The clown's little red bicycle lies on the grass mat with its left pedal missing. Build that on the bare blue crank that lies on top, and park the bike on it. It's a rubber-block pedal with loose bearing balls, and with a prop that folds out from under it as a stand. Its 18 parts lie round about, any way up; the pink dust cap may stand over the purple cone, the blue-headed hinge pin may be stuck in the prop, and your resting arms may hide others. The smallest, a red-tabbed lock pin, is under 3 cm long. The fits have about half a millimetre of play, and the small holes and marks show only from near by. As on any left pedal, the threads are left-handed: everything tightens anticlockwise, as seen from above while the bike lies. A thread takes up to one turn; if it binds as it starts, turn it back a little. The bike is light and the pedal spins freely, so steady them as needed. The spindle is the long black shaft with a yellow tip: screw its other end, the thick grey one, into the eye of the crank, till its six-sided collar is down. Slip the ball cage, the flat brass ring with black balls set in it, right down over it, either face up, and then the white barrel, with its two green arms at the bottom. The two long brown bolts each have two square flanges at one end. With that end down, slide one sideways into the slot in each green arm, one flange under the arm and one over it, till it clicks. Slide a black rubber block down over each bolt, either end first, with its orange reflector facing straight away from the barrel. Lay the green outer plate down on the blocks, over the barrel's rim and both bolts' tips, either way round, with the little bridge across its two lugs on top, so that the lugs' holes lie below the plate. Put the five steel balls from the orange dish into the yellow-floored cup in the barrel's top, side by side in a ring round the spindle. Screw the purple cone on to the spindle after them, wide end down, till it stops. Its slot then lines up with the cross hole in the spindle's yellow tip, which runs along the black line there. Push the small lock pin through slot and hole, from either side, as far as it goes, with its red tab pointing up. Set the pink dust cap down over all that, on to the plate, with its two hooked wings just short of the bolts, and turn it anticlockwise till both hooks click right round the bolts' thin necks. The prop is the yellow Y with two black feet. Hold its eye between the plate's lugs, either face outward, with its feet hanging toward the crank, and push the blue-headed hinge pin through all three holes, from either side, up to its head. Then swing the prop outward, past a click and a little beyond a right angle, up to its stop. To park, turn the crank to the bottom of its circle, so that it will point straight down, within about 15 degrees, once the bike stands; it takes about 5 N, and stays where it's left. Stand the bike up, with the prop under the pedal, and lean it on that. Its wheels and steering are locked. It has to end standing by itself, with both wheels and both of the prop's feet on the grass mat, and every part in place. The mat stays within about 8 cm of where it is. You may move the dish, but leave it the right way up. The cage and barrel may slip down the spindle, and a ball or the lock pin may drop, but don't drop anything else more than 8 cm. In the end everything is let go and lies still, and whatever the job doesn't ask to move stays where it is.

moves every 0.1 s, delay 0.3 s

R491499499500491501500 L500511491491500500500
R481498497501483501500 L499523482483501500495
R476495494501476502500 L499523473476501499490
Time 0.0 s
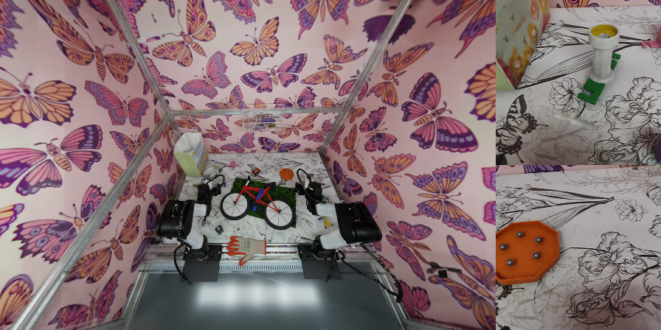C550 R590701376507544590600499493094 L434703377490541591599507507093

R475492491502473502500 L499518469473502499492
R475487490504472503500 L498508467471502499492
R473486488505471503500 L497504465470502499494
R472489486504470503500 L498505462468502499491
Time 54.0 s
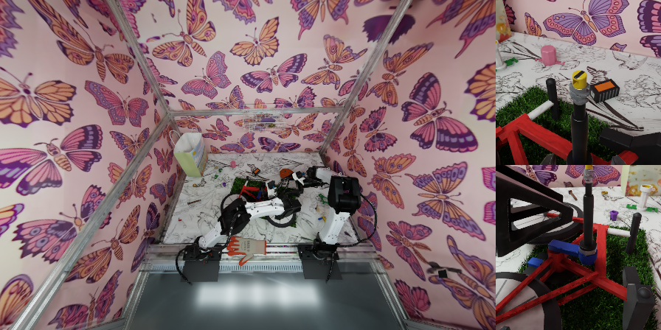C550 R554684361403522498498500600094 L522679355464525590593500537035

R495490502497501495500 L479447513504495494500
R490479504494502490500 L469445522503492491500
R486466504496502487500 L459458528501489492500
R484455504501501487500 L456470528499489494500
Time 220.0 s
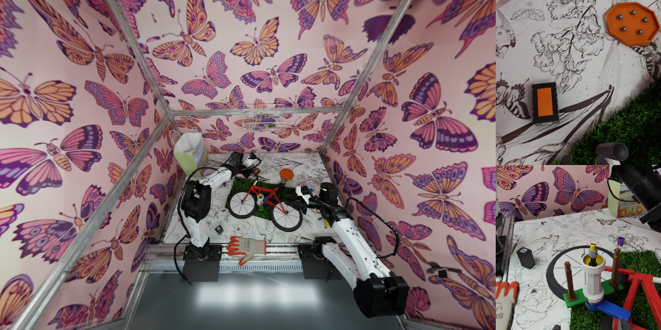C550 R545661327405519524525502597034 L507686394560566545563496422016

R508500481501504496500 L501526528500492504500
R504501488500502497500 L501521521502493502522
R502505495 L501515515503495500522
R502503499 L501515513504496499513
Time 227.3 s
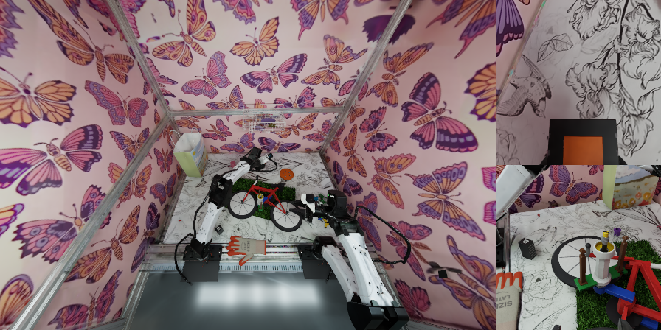C550 R549660318407524530530499595034 L524696415539572557538544419036

L506431475520513519490
L504435473519513520490
L502437472518512520490
L501437471518512520490
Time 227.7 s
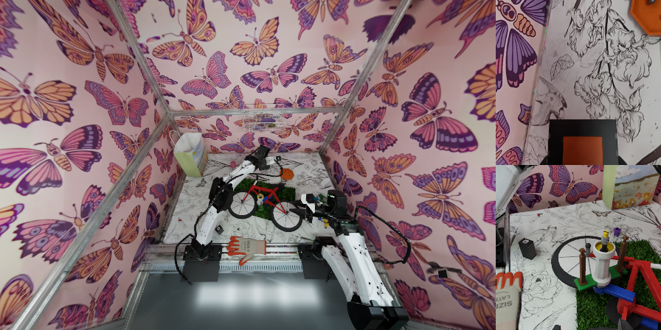C550 R549660318407524530530499595034 L529684409535571561519559421036

L499436470518512520490
L496435468518512520490
L494436467518511520490
L491436467518511520490
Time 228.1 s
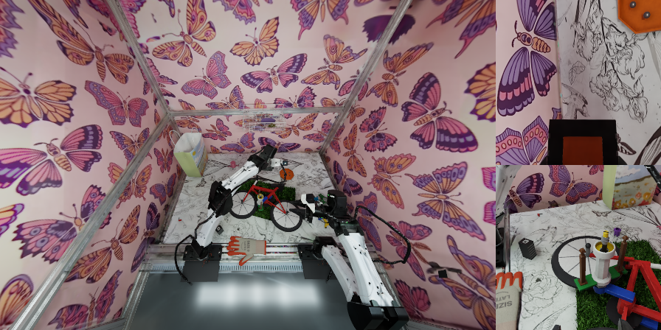C550 R549660318407524530530499595034 L534670398531568566492571430036

L489437466518511521490
L487438466518510521490
L484440465518510521490
L481441465518510521490
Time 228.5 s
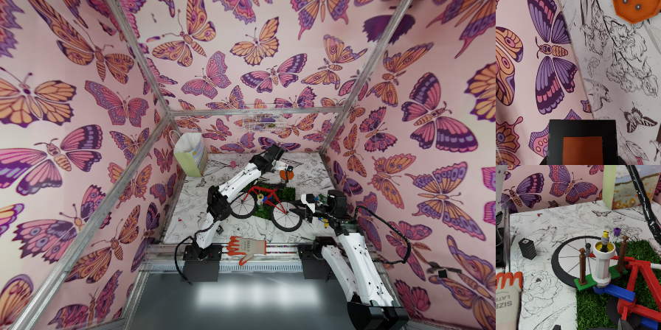C550 R549660318407524530530499595034 L536656387528565571468576443036

L478441465517509521490
L477442465517509521490
L476447465516509521490
L474455463514508522490
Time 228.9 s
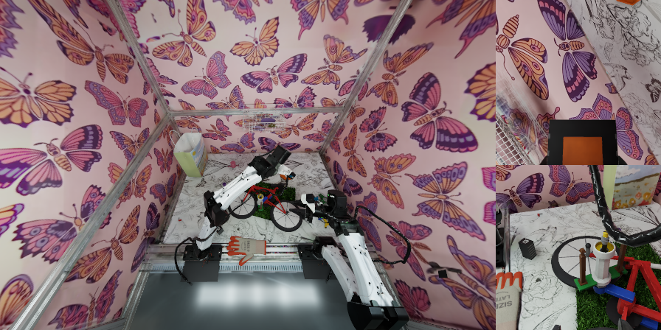C550 R549660318407524530530499595034 L536643376525560576446574460036

L475470463510508522490
L477482463507507521490
L479500466503506520490
L481515468500505520490
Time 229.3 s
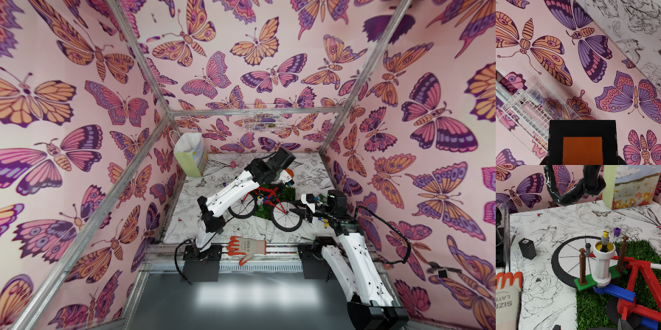C550 R549660318407524530530499595034 L533632364523555580428565476036

L483517477499503516490
L483520480499503516490
L482521479499503516490
L481518480499503515490
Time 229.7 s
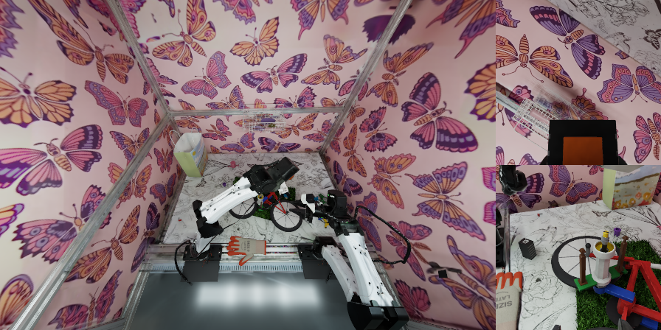C550 R549660318407524530530499595034 L531634353519559578415550484036

L479517478499503515490
L477518476499504516490
L476516479499503515490
L475517478500504516490
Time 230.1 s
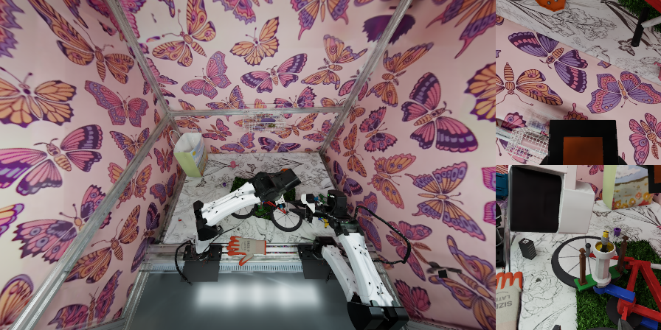C550 R549660318407524530530499595034 L529644346512565575407534486036

L474517479500504517490
L472518479500504517490
L476516483501503514490
L478513488502502511490
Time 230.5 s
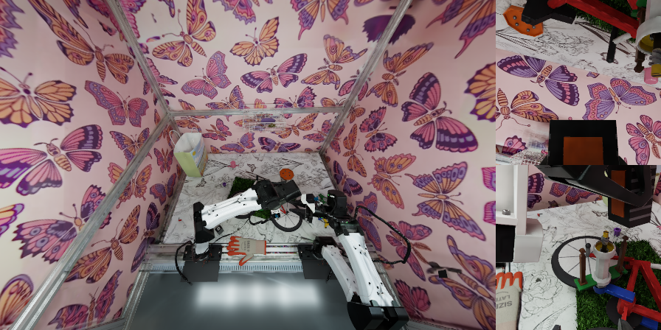C550 R549660318407524530530499595034 L525652338506570571402518490036

L481509492502502508490
L484505494503501505490
L487500497503501503490
L489499499503500502490
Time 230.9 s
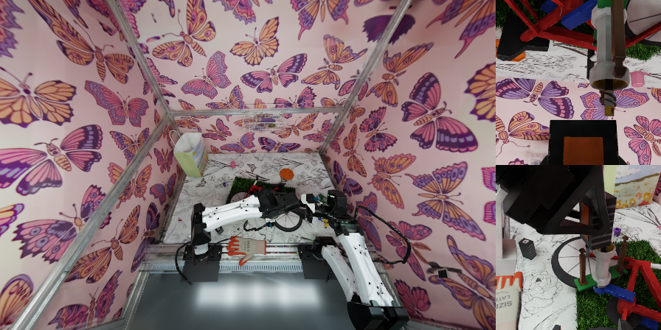C550 R549660318407524530530499595034 L521661332498572569400504494036

L491499501503500501490
L491501501503500501490
L490501501504500501490
L491501501504500500490
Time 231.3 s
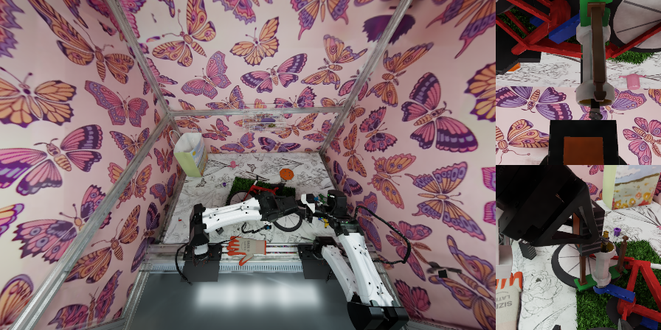C550 R549660318407524530530499595034 L519664331496573569400499495036

L491498501504500500490
L492495501504500500490
L493494501
L492494501
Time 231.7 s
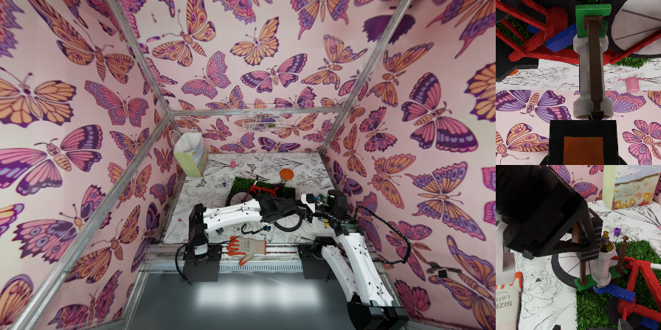C550 R549660318407524530530499595034 L519667331496573569400499495036

L492494501
L492494501
L493494501
L495495501
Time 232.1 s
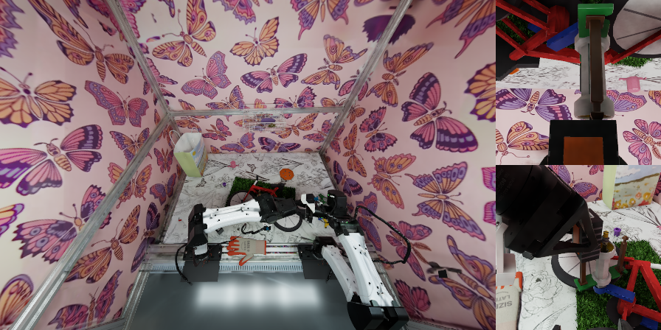C550 R549660318407524530530499595034 L519667331496572569400499495036

L497497500
hold
hold
hold
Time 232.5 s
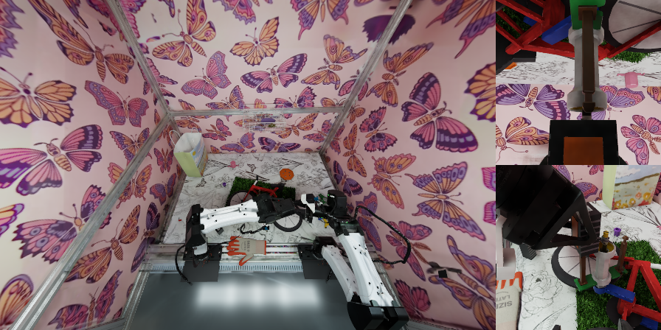C550 R549660318407524530530499595034 L517665331496570571400500495036

hold
hold
hold
hold
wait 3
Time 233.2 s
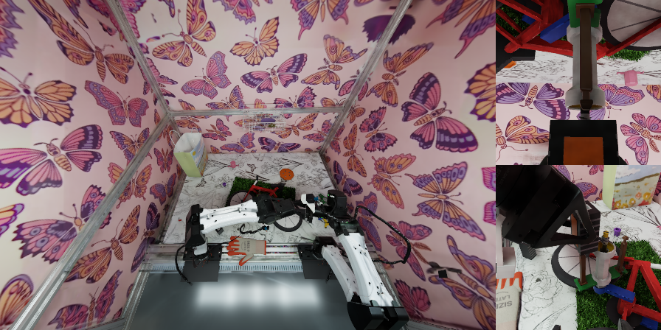C550 R549660318407524530530499595034 L517665331496570571400499495036

hold
L500501499
L499501499
L499500499500501499490
hold
L500498499
L502496500
L503497500
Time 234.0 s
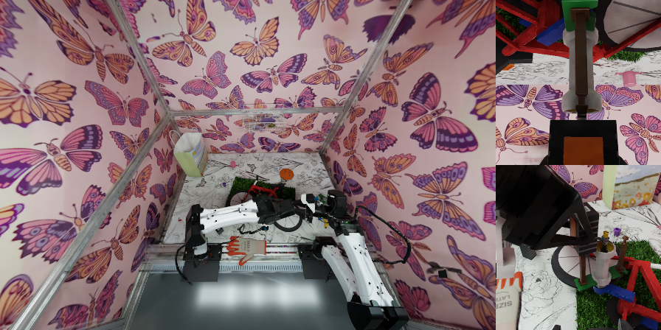C550 R549660318407524530530499595034 L516666331495570571400498495036

L503498500
L502499500
hold
hold
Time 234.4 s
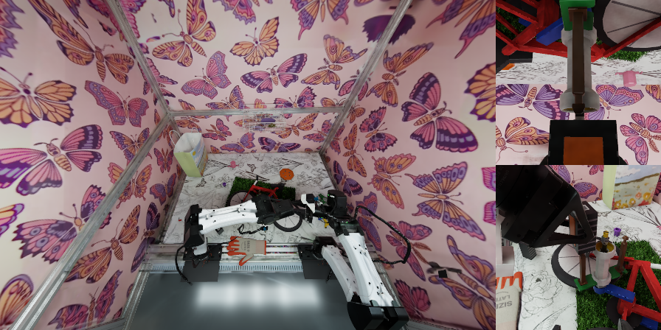C550 R549660318407524530530499595034 L516666331496570571400498496036

hold
hold
hold
L501503500
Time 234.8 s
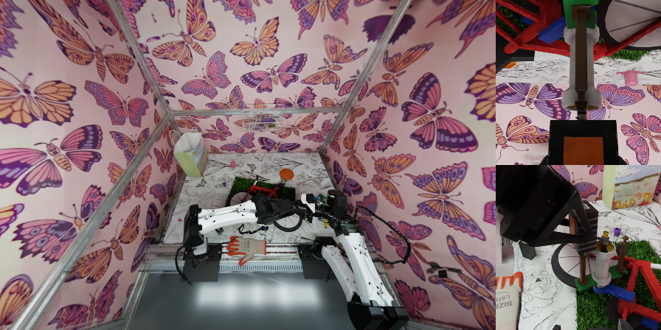C550 R549660318407524530530499595034 L516665331497570571400499496036

L502506500
L502509500
L501510500
L501510500
L501509500
L501508500
L501508500
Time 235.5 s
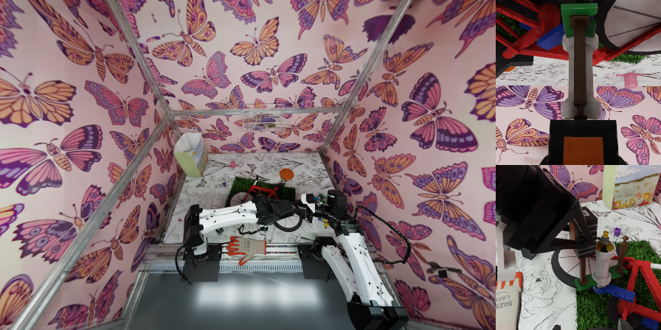C550 R549660318407524530530499595034 L516668331496570571400498496036

L501506500
L502503500
hold
hold
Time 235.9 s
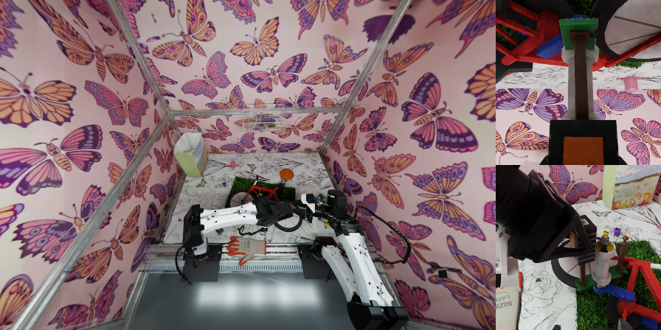C550 R549660318407524530530499595034 L516671331496570571400499496036

hold
hold
L503503501500500498490
L506507502501500497490
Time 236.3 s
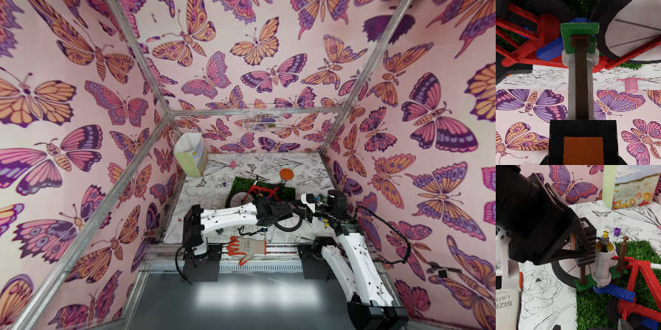C550 R549660318407524530530499595034 L516672331496570571400499496036

L504516502
L502522501
L502518501500500500490
L502515502
L503512502
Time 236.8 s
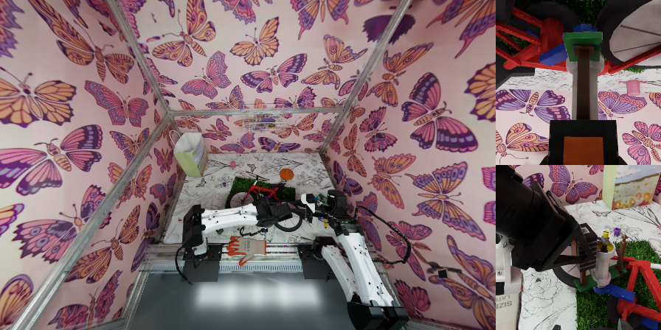C550 R549660318407524530530499595034 L517675331497570571400500496036

L501516501
L501514501
L501510501
L501508501500499500490
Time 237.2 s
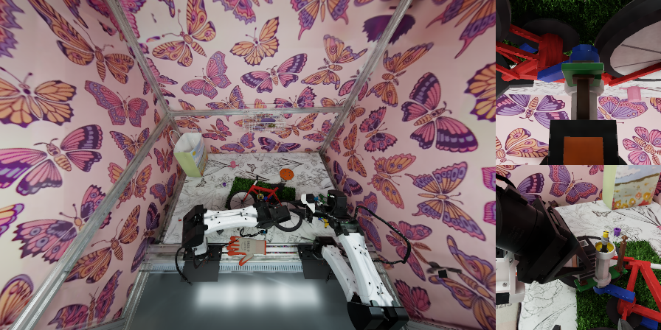C550 R549660318407524530530499595034 L517679331498570572400501496036

L501509501
L500511501500499502490
L499513501
L499511501
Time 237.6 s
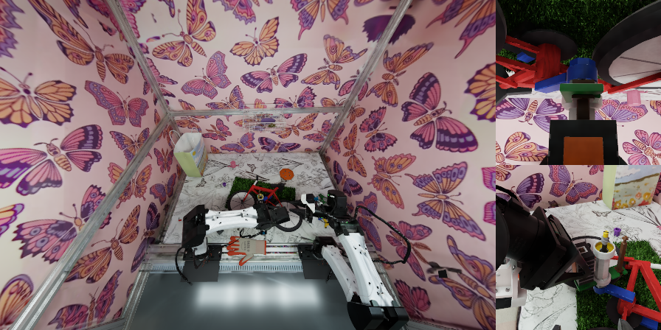C550 R549660318407524530530499595034 L516682330498570572400500496036

L499510502
L500508502
L500508501
L500507501
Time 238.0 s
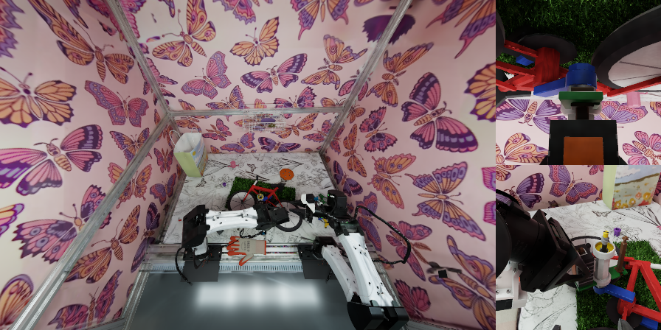C550 R549660318407524530530499595034 L516684330498570571400500496036

L500507501
L500507502
L500506501
L500503501
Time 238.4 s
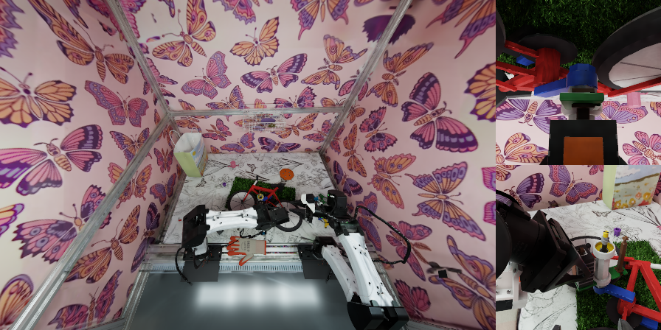C550 R549660318407524530530499595034 L516684330498570571400500496036

hold
hold
hold
L500500500500500500517
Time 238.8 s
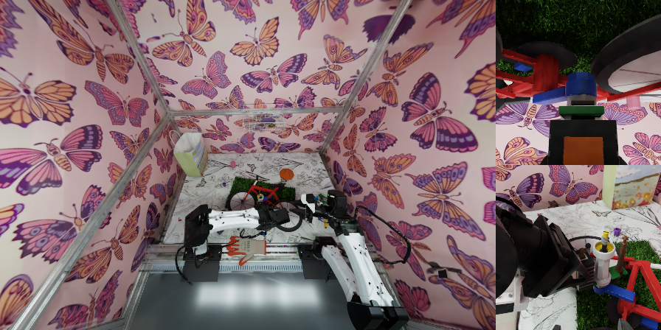C550 R549660318407524530530499595034 L516686330496570571400499496036

L500500500500500500517
L500500500500500500515
hold
hold
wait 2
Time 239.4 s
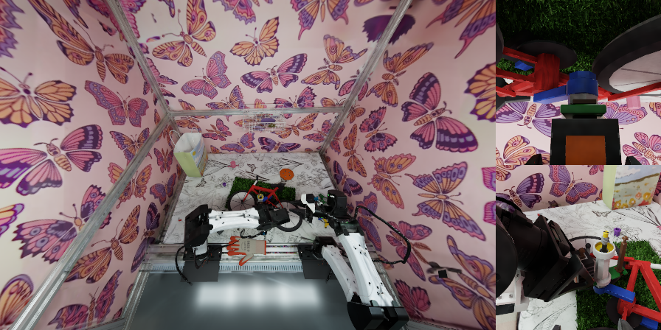C550 R549660318407524530530499595034 L516686331496570571400499496051

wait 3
L496497495499499501500
R500500499 L492494490499498503500
L492487485499498503500
L495480480
L498476480494497497500
L498477480489495494500
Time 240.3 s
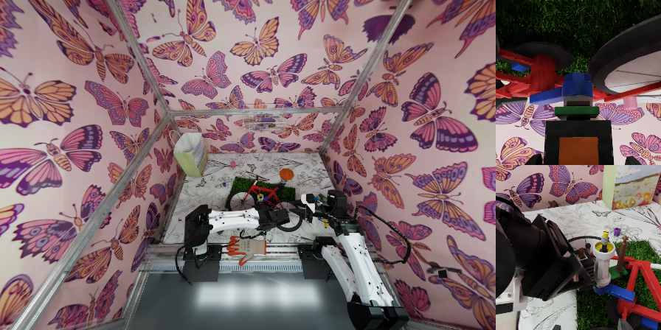C550 R549660318407524530530499595034 L516686330495570571400499495051

L497476485483492490500
L496475489480490487500
L494474492478488484500
L492473493478487483500
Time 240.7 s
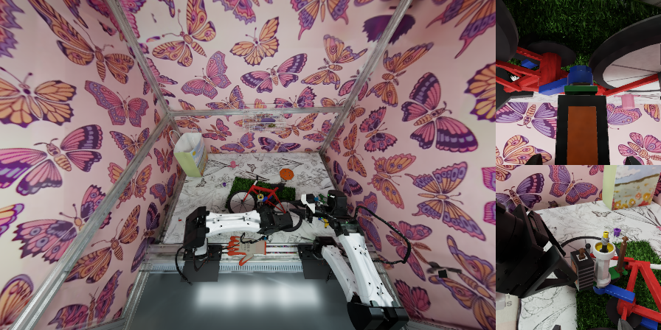C550 R549659318407524530530499595034 L517680323496573568400501493051

L492472491477488482500
L494470490477488481500
L495473489477489480500
L496476488477489480500
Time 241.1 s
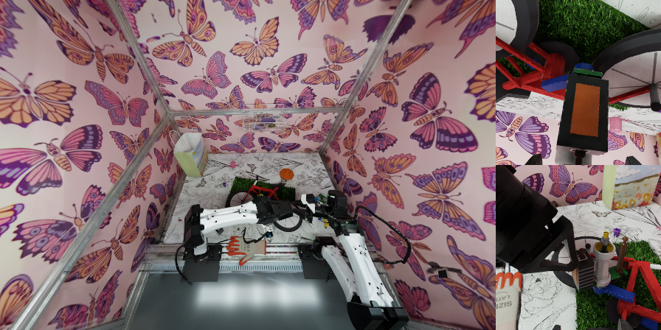C550 R549659318407523530530499595034 L516674324499584554403512480051

L496481488476489480500
L497482489476489480500
L498483489476489479500
L500484489477490479500
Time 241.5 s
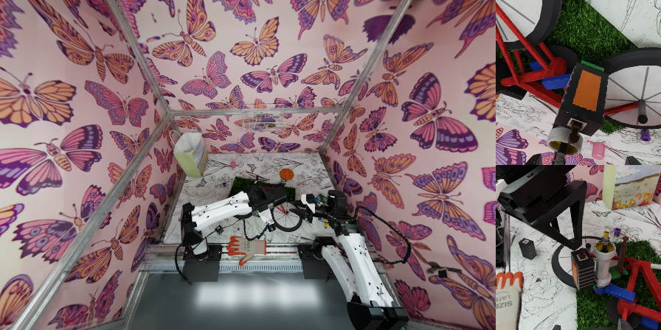C550 R549659318407524530530499595034 L515668324507592537409521464051

L501484489477490479500
L502486489477490479500
L501489489476490479495
L501490489476491479495
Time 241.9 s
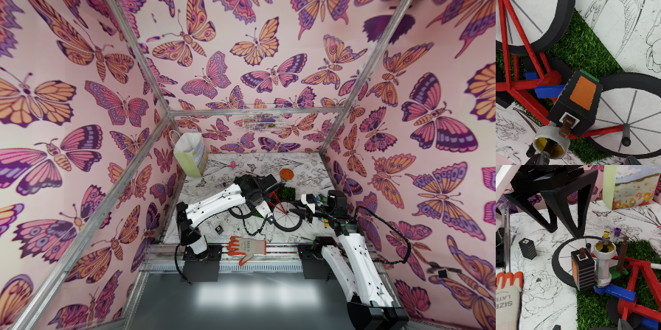C550 R549660318407524530530499595034 L512667325517597520419525447051

R499502510499508498500 L503488490477491478495
R498504520497516496500 L505484491478491477500
R484509523495523494505 L506481492480492476500
R474513525494527494505 L506479493481492476500
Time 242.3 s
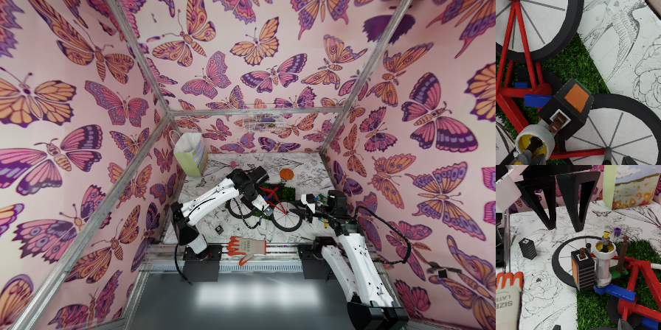C550 R549659318408524530531499595034 L510668326528596503430522432047

R478511525495527495500 L507479492485494479500
R482507527496528497500 L507478492487496480500
R481505525497525498500 L506477493488497481500
R471508514496519497500 L504477495488496481500
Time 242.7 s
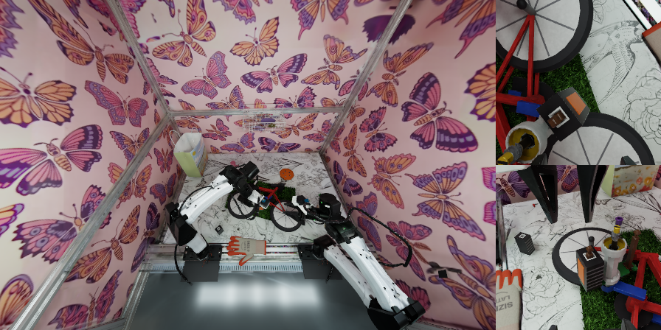C550 R540663316411532533535501594038 L508667326543590490443518420046

R477505513497516498500 L504478495490497483500
R477503511498516499508 L504478495491497482495
R474498509499514500508 L504476496491497481495
R465496501499511500500 L502475498490496480500
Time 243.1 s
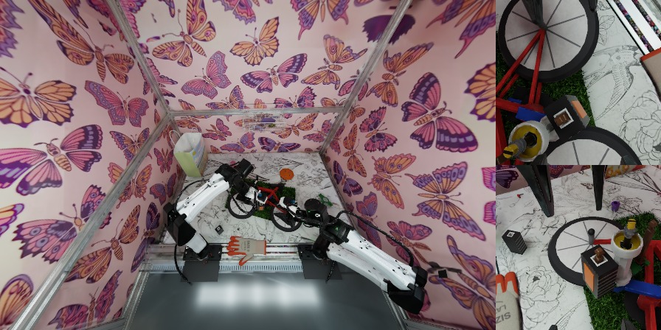C550 R530668316418542539544504589038 L508666327553583484451515414045

R470492504500510501500 L503476498492498482500
R470493504500511501500 L503476498493498482500
R468496502499511500500 L502476499493498481500
R461498498498510498500 L501477502492497480500
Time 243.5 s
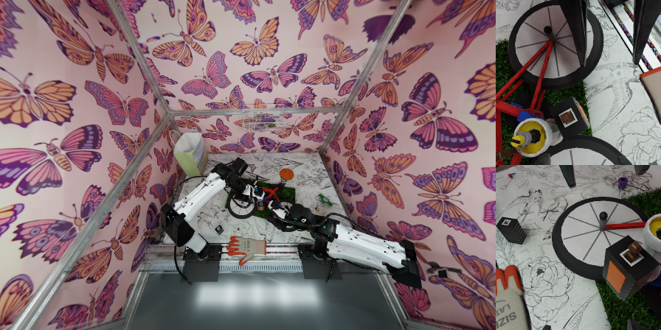C550 R521675313424552539549505587045 L507664329562576480457511410041

R467498500498509499500 L501477501493498482500
R469500501498510499507 L501479504493497481500
R468503500498511497507 L499481507493497480500
R462507495497510494500 L497485511492496479500
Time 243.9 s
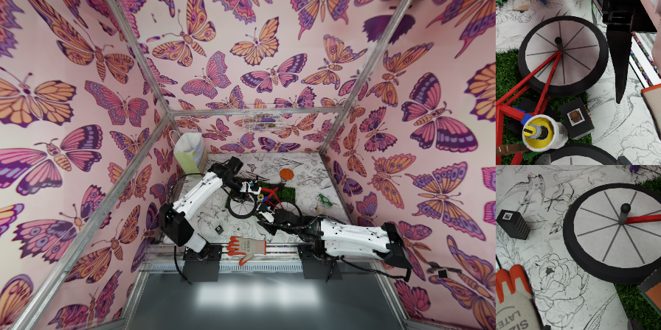C550 R513678311430560539552505586045 L506663330569569479463509408041

R469508497497509495500 L499484509495497481500
R471509498498510494500 L499491514495497481500
R470510498498510493500 L497499520495497480500
R462512495498509492500 L493506527494496479500
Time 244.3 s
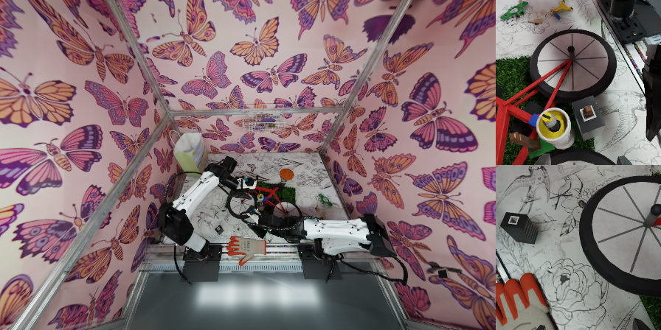C550 R500682308437567538556505583052 L504662335579558479471505404041

R471511496498508493500 L495504523496497481500
R472512497498508493507 L494505520498498481500
R471512497499509493507 L491506519499497480500
R464513495499509492500 L487511522498496479500
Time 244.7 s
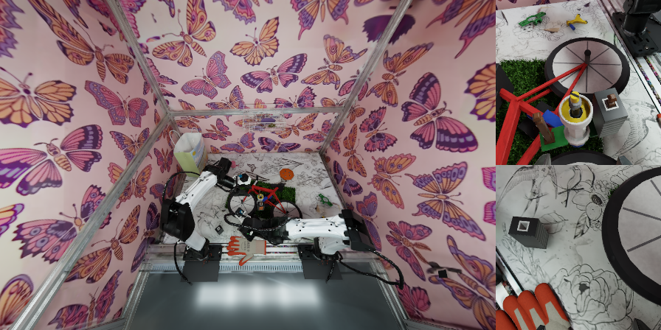C550 R489686305444574537560505580052 L501667342586547482479500402041

R471514495500507492500 L488509519499497482500
R478513497500507493500 L495498512502499485500
R483511499501507494500 L501487504504501487500
R482509500501506495500 L503483500505502489500
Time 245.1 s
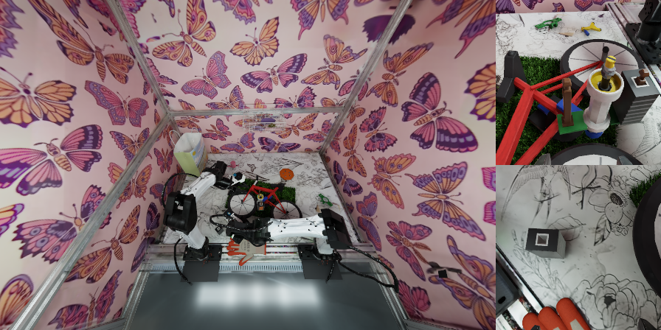C550 R477689303451579536564505577058 L497675349592537485486496401041

R484510500502506495500 L502484498503502491500
R488511500502505495500 L501485498503502492500
R491510500502504495500 L501485498502502492500
R493509500503504496500 L501487498502502493500
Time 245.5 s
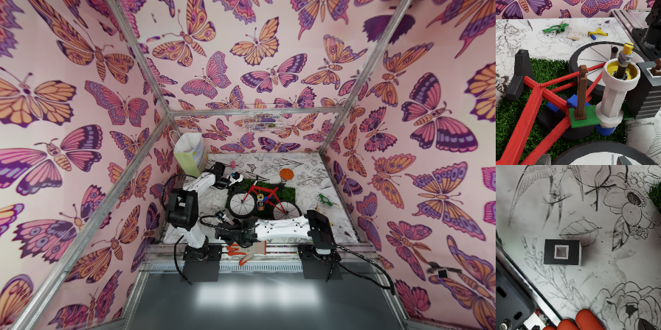C550 R470691301456583535566504575058 L496677351594533487487497401041

R493508500503504496500 L500489498501501494500
R492508500503504497500 L500492499500500496500
R491509501503503497500 L500495500
R494509501503503497500 L500497500
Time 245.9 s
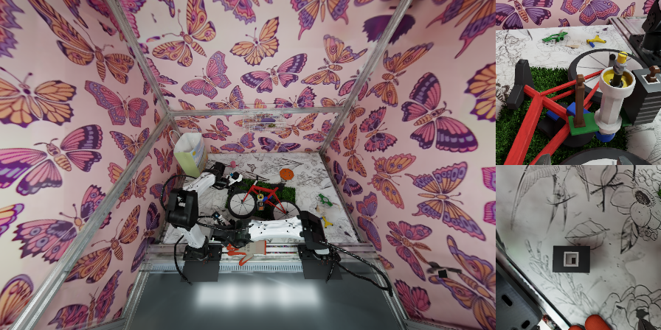C550 R466692301459585534568503573058 L496675351595528486485500401041

R497508502503503497500
R498507502504503498500
R499506502504502498500
R498506502504502499500
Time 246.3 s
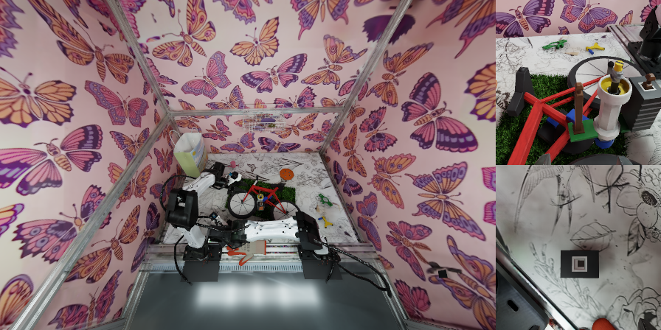C550 R464693300460585534569503572058 L496674351596525485485500401041

R498506502504502499500
R498505502504502499500
R499502502503502500500
R499499502 L500502499
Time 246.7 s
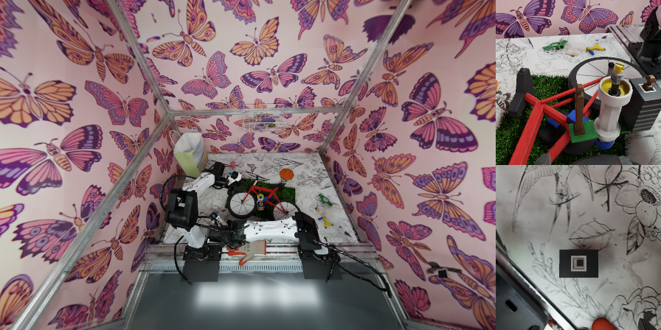C550 R464694300461586534569503572058 L496673351596525486485500401041

R499498502 L500502499
R499498501 L500502499
hold
hold
